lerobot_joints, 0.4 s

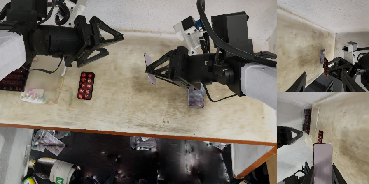R joints 15 100 54 -8 -50 29, 339 -2 96, 16 84 -51, 16 -54 -83, 29. L joints 0 94 58 -20 51 -31, 374 98 136, 35 -78 -52, 6 -54 84, 60. Camera 1 3 700, 43 4 -90, 8 -100 -1
{"right_j1.pos": 15.2, "right_j2.pos": 100.3, "right_j3.pos": 54.1, "right_j4.pos": -8.2, "right_j5.pos": -50.0, "right_j6.pos": 28.7, "right_grip.pos": 31, "left_j1.pos": 0.2, "left_j2.pos": 94.2, "left_j3.pos": 58.4, "left_j4.pos": -20.3, "left_j5.pos": 51.5, "left_j6.pos": -31.3, "left_grip.pos": 65}

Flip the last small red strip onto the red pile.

{"right_j1.pos": 13.2, "right_j2.pos": 97.1, "right_j3.pos": 40.5, "right_j4.pos": 24.7, "right_j5.pos": -59.0, "right_j6.pos": 62.8, "right_grip.pos": 0, "left_j1.pos": -0.7, "left_j2.pos": 98.6, "left_j3.pos": 45.1, "left_j4.pos": 13.0, "left_j5.pos": 65.0, "left_j6.pos": -58.1, "left_grip.pos": 65}
